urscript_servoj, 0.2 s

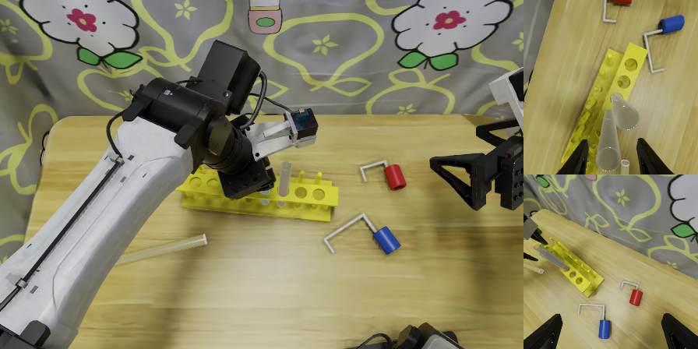R joints -44 73 76 -78 -49 -60, 257 -302 271, 64 43 -64, 43 -89 -16, 95. L joints -34 105 94 -62 18 44, 308 -46 171, 6 -42 -91, -99 -15 0, 48. Camera 76 -9 712, 39 -6 -92, -15 -99 0
servoj([-0.7699, 1.2814, 1.3318, -1.3682, -0.8480, -1.0392]) # right
rq_move(0) # right
servoj([-0.6010, 1.8306, 1.6451, -1.0809, 0.3196, 0.7648]) # left
rq_move(127) # left

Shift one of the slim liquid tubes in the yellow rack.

servoj([-0.6111, 1.8433, 1.6115, -1.0238, 0.3027, 0.7370]) # left
rq_move(129) # left
